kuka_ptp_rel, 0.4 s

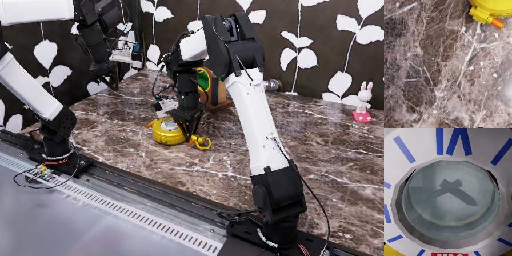R joints 54 129 103 -65 1 -37, 253 38 32, -1 -3 -100, 100 1 -1, 21. L joints -8 58 55 -66 2 55, 213 266 164, 33 -9 -94, -85 -45 -26, 35. Camera -500 -400 527, 76 44 -48, 49 -87 -1

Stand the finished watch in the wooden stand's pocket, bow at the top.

R: PTP_REL {A1 0.08, A2 0.13, A3 0.03, A4 0.03, A5 -0.10, A6 -0.14}
R: GRIP(6.5)
L: GRIP(36.0)
